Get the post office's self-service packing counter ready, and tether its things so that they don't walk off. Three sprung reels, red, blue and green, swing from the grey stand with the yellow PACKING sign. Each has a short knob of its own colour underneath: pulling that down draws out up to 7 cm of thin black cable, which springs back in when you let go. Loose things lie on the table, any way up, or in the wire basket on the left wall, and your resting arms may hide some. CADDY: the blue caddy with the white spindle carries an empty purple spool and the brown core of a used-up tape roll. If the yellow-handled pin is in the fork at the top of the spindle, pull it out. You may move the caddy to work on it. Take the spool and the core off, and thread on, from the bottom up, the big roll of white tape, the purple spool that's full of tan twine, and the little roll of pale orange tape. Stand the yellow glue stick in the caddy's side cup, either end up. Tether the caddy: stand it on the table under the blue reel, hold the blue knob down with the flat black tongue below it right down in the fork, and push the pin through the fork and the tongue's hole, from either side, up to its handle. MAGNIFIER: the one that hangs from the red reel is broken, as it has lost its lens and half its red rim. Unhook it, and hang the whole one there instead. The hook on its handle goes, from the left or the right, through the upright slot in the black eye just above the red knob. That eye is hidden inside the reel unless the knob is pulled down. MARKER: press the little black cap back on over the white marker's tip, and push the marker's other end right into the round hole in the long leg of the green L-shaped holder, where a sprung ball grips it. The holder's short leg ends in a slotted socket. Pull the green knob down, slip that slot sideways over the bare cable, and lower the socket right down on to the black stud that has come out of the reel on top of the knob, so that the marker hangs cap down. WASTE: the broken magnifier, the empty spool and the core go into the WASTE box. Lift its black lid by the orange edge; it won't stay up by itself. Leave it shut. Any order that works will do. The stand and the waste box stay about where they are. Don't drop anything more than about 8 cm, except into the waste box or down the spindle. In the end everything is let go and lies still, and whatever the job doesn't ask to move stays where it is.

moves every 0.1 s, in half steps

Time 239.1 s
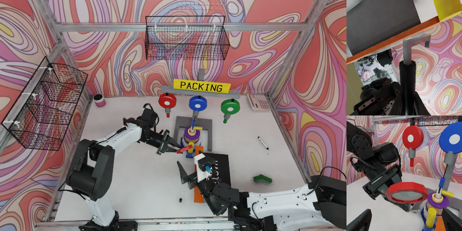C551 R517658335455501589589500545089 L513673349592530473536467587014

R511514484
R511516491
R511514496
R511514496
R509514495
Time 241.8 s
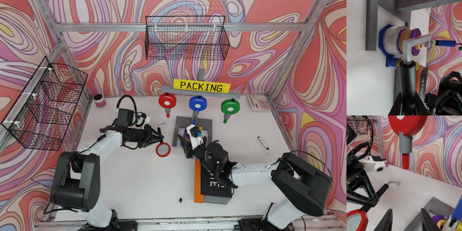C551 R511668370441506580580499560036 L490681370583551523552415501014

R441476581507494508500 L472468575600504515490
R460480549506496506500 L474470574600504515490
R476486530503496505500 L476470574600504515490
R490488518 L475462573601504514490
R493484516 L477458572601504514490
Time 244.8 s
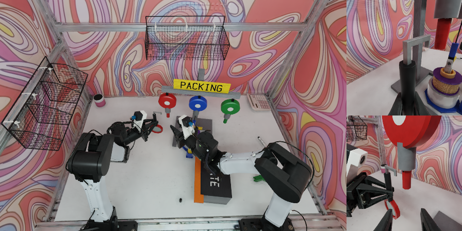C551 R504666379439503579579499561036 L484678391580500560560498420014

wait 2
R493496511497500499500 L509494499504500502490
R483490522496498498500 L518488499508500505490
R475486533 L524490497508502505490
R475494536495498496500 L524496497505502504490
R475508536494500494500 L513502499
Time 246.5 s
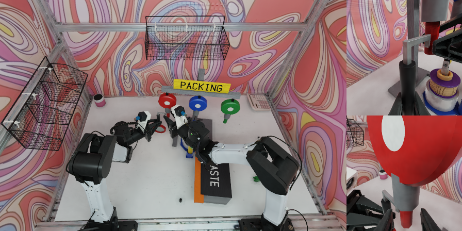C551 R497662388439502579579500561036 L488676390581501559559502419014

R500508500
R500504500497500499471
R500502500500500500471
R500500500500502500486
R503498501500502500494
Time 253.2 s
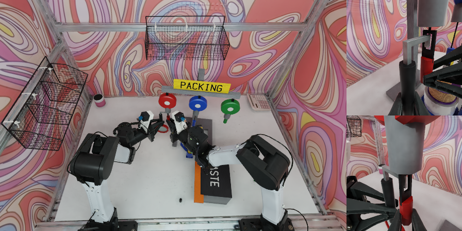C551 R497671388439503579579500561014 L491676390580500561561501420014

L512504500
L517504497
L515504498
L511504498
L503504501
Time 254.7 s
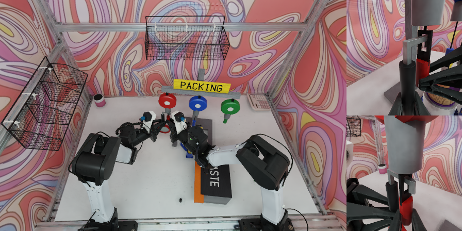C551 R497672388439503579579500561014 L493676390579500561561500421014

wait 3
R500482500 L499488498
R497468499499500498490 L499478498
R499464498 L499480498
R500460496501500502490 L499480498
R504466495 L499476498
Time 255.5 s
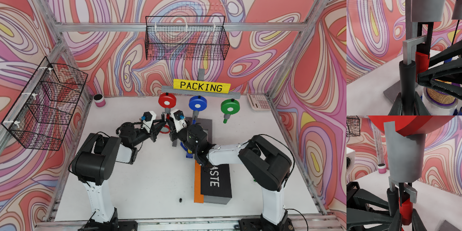C551 R496670389439505579579500561014 L493677390579501561561499421014

R505470497 L499476498
R505470497 L499474498
R505470497 L499478498
R504470495504500502514 L499488498
R504470495504500502512
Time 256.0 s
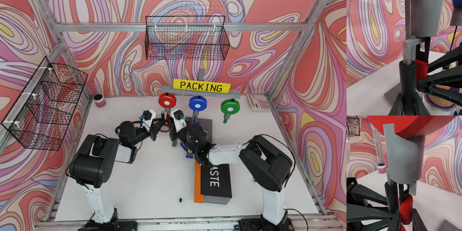C551 R497671389440507580580500560020 L493674390579501561561500421014

R504472495505500504509
R500458496511498507500 L501496497
R500442496517498513500
R500438496517498513500
R510446478517498513500
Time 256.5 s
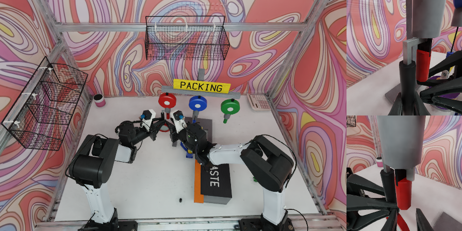C551 R498673389440511579580500560025 L493674390579500561561500421014

R521456460517500513500
R526474450512498509500 L502500499500500500514
R523482452509498507500 L500500500500500500513
R524476465509500507500 L479506475500504500511
R522470475509502507500 L457514451497508499500
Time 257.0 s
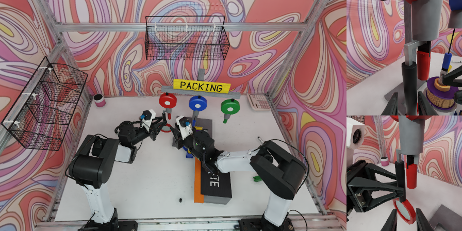C551 R503672380438510578578500562025 L492673388580499560560501420025

R515464486512502509500 L442518446496502500500
R508460493512502509500 L437514460496496500500
R502468496510502508500 L462502478
R501474497509502507500 L480498486497498499500
R500478500509502507500 L492506491
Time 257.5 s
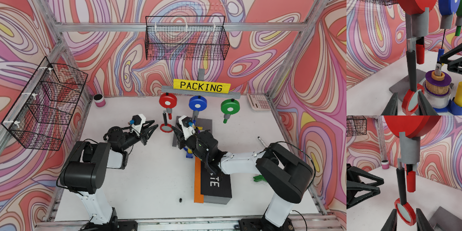C551 R504668378438507578578500562025 L484671383579497561561503421025

R500484500508502505500 L495514491493500500500
R500486500508502505500 L496520493491500501500
R500486500508502505500 L495522496490500499500
R500488500508502505500 L495522496490498499500
R500492500 L494522497490498499500
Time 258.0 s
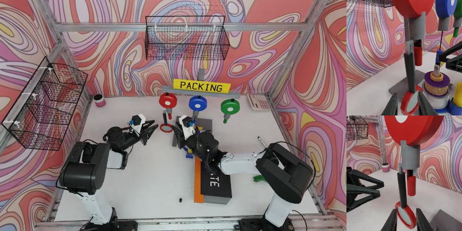C551 R504666378438504578578500562025 L484671382579497561561503421025

L495522499491498501500
R501506502 L496516500493498500500
R499510503 L498514501494500501500
R499512503 L500514500494500501500
R498512501 L500512500
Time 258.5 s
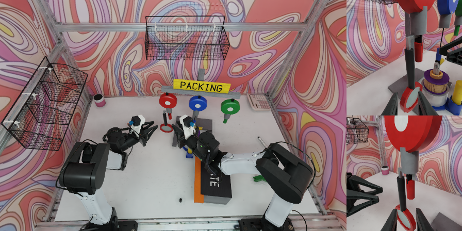C551 R504665378438501579579500562025 L483672382579498561561502421025

R498512501 L500508500
R498512501 L500506500
R498510501
R500506500
hold
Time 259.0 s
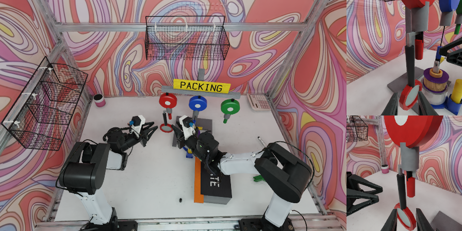C551 R504666378438502579579500562025 L483673382579500561561500421025

hold
hold
R537548480475502482513
R573598462454506465513
R609602429441502458507
R623576406439498464500
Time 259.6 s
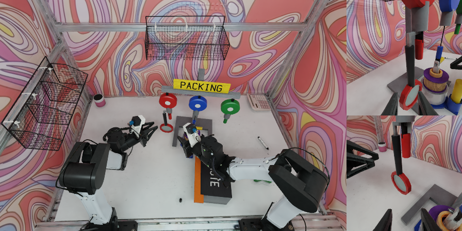C551 R514678370441527577579498561037 L483674382579500561561500421025

R637556401440496468500
R638556400438494469500
R636546415442492469500
R635536425444490468500
R638538442443492466500
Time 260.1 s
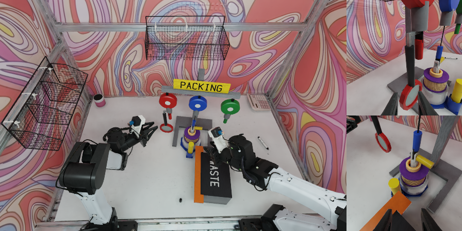C551 R542679358449554567580503559037 L483674382579500561561500421025

R638536454443492466500
R640538473438496467500
R640546482434498467500
R636550494431500469500
R633550501429502470500
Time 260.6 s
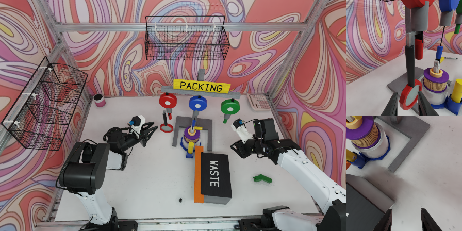C551 R574685363470583547587504549037 L483674382579500561561500421025

R630544504429502470500
R633538510428504468500
R629534510425504468500
R625530507423504469500
R616526508423502471500
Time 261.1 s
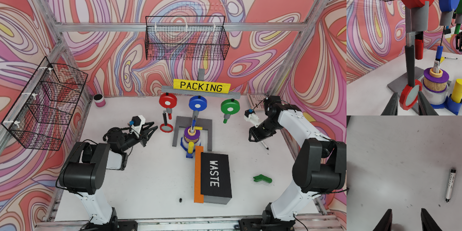C551 R599693377491599513591503541037 L483674382579500561561500421025

R610520509424504473500
R596520529437506477500
R584520543451506480500
R556528525464506486500
R538538501470504492500
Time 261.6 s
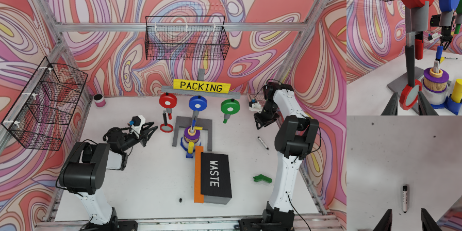C551 R616701397506600494593497537037 L483674382579500561561500421025

R517534458470504497500
R508524447475504501500
R503510447479504501500
R504500456483504503500
R504486467489504502500
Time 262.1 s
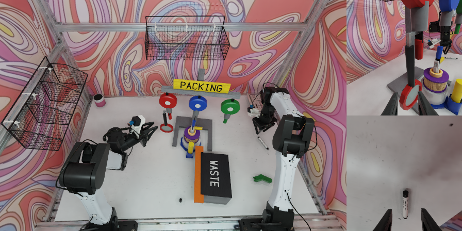C551 R617707394507599487593498538037 L483674382579500561561500421025

R503482470489504502500
R504482467489504502500
R504482467488504503500
R504482467488504503500
R502482471489504502500
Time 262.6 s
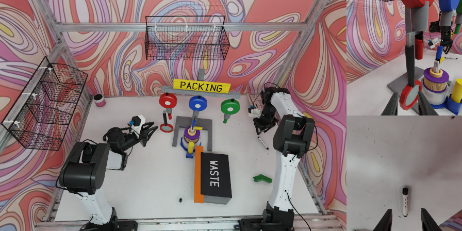C551 R618707393507598484593500537037 L483674382579500561561500421025

R499484479494502501500
R497486490
R498486497
R497490499
R498496501
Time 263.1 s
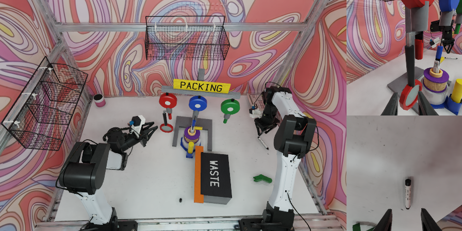C551 R618705390506598481593501536037 L483674382579500561561500421025

hold
hold
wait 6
R502518511505500501500
R507536519510500501500
R505550513507500500500
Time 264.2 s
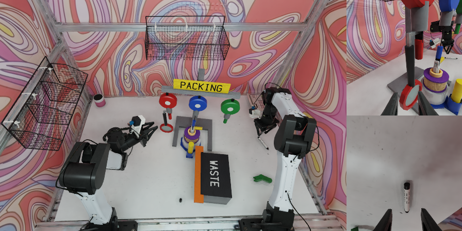C551 R618708391507598483593500536037 L483674382579500561561500421025

R506554506
R506550499501500502500
R506544494
R509530495500500500500
R509526492
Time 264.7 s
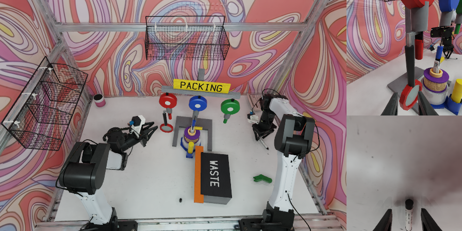C551 R618716389506598482593500536037 L483673382579500561561501421025

R508514498
R508510498
R506506499
R506504499
R505504497498500501462
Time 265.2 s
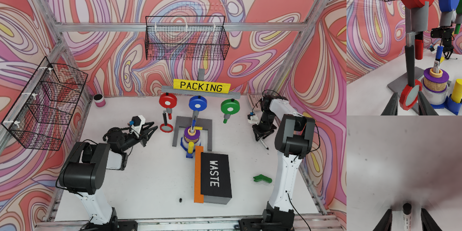C551 R619717389506598483594500535026 L483673382579500561561501421025

R502502496498500501462
R501502497498500501485
R499502498498498501492
R499502498498498501492
R497502499498500501492
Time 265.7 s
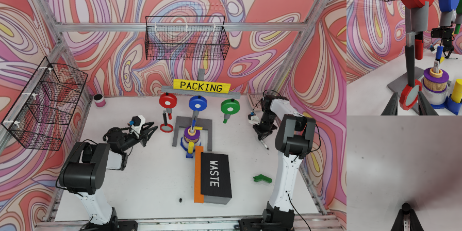C551 R619717389506598483593500536009 L483673382579500561561501421025

R496466489494500501492
R493432481489500502492
R494414485492500502492
R493412492497500499492
R494434497500500500492
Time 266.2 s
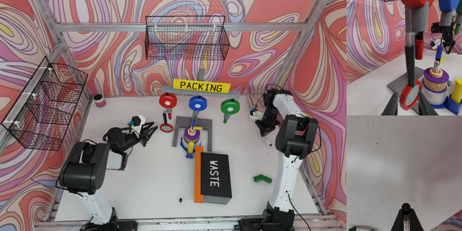C551 R619707389506598482593501536009 L483673382579500561561501421025

R496450500502500499492
R498472501
R497484499
R496490498
R497490499
R497490499
R497490499
R497490499
R497490499
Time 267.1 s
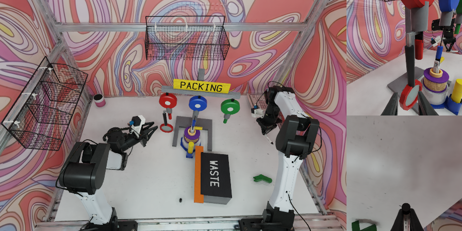C551 R619703389506598482593501536009 L483673382579500561561501421025

R498490501
R498492501
R499494503
hold
hold
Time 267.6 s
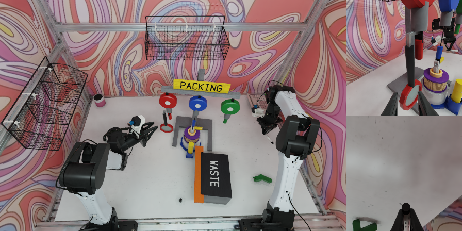C551 R619702389506598482593500536009 L483673382579500561561501421025

hold
hold
hold
R473502490512488521492 L522510459495520503512
R447500480528476539492 L542520417490538506512
R420482440532468553492 L550518380488550507507
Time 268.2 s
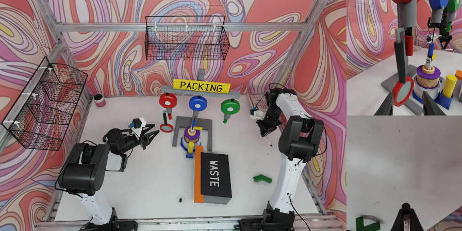C551 R616702386501599484592505539009 L484675379582501557557499418037

R412462422536466558492 L550508364490552506500
R405450414538466561492 L547498359491552505500
R397448412537466562492 L543498361491548505500
R388446413531466565492 L536494384496538505500
R380444411528466567492 L531490407498528504500
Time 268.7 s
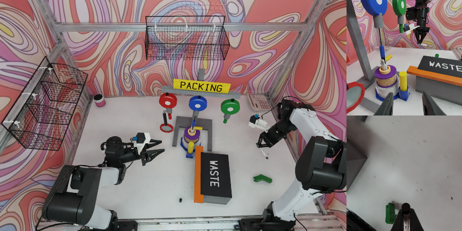C551 R598688362467595501576525560009 L493671353595504529529501404037

R372440420529466569492 L539496444497520502500
R364438423527464570492 L550504471493514500500
R361434438530466571492 L542512485491510501500
R361434450530466571492 L526510494491504501500
R362432470536468569492 L511502503
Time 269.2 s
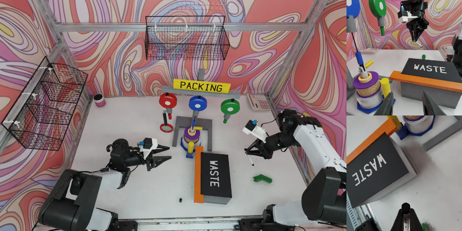C551 R576675348437577509552533579009 L500671346598504520520501402037

R363432488541468569492 L506500506
R361430501541470569492 L506500506
R360430511536472569492 L505500504
R361434508533470568492 L505500504
R363438504531466565492 L505500504
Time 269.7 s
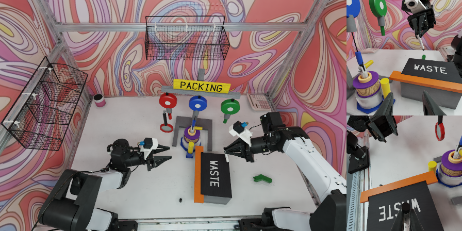C551 R551665344413549508523526594009 L500671346598504520520500402037

R374452507527466561492 L503500505
R385460510524466556492 L503500505
R400468512522470552492 L500500504
R409472512521470548492
R418476511523472542492
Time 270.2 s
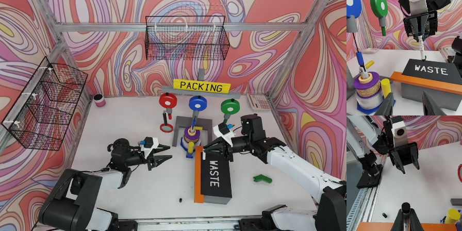C551 R531661344403524496501518598009 L501670347598504520520500402037

R423476511524474541492
R429484509524476537492
R432492507523476535492
R435498513521478532492
R439502515519480528492
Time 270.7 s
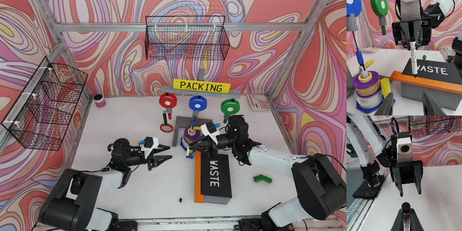C551 R517662348401508486487510599009 L501671347598505520520499402037

R456506512515484521492
R471500510514488515492
R484488505514492512492
R491490501513494511492
R494498497509494507492
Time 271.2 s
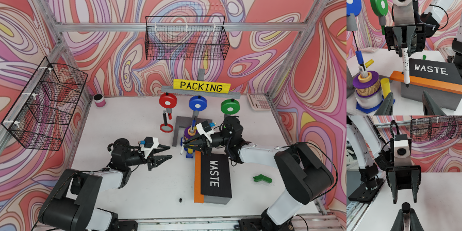C551 R513663350401503484484506598009 L501671347598505520520499402037

R492504495508494505492
R492508495506494503492
R492508495506494503491
R494506497505494504492
R497500499506496503492
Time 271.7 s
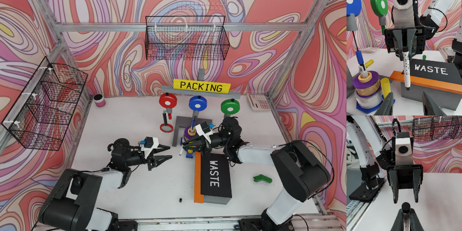C551 R512664349402502481481505598009 L501671347598505520520499402037

R500494500506498503492
R500492500
R500496500
hold
hold
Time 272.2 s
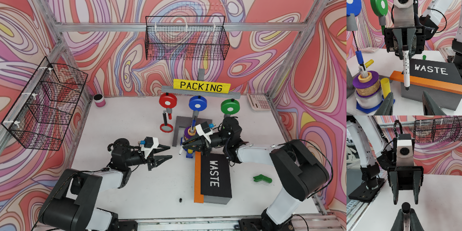C551 R512663349402501480480503598009 L501671347598505520520499402037

hold
L511492507504496495500
L520484514507494491500
L529490518505492492500
L536492521503492494500
L541492518503494494500
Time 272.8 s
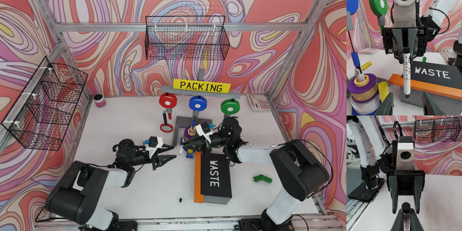C551 R512663349402501480480502598009 L506672348598503520520497402037

L544492516504496495500
L538490513504496495500
L531486509505496497500
L517488509505494497500
L507490508505494497500
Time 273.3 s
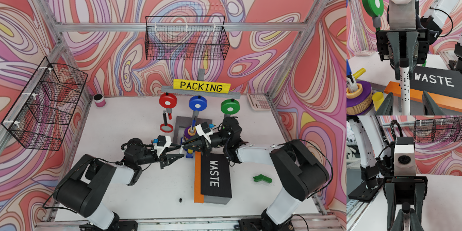C551 R512663349402501480480502598009 L513672348598502519519498402037

L500494507503494498500
L499494505
L500494504503496498462
L500494504503496498462
L499494503503498498485
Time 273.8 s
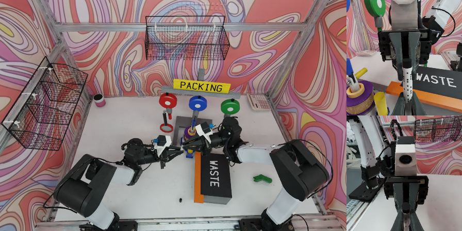C551 R512663349402501480480503598009 L513672349598502520520498402009

L501494502503498498492
L500496500503498498492
L500496500503498498492
L500496500
L500496500
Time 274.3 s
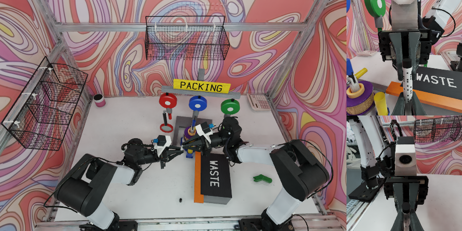C551 R512663349402501480480503598009 L513672349598502520520498402009

L500496500
L500496500
hold
hold
hold
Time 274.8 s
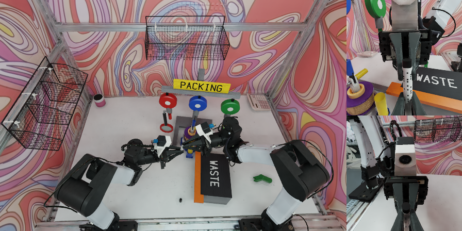C551 R512663349402501480480502598009 L513671349598501521521498402009

hold
R500500500498500501526
R500500500498500501526
R500502500498500501520
L499508498495504503492
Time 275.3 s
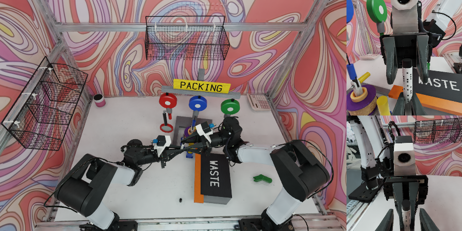C551 R512663349402501480480502598034 L513670349598499522522501402009

R500504500 L499510498493504504492
R500506500 L499510498493504504492
R535508500 L499508498495504503492
R570508500498496497500 L501504497
R583508511498500497500
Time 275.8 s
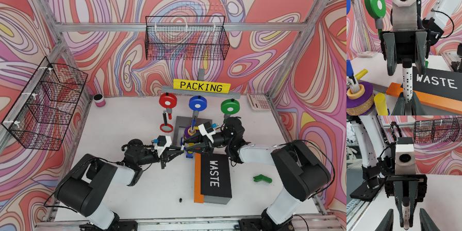C551 R516663350402501481481503598034 L513671349598501521521498402009

R583500518499502498500
R551502504
R531508493497494499500
R518508487497494499500
R513508490
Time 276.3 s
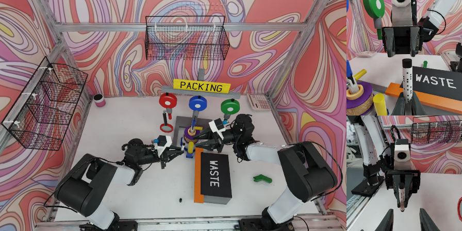C551 R524662353402500482482501598034 L513671349598501520520498402009

R512508493
R511508496
R511508496
R511508496
R510506497
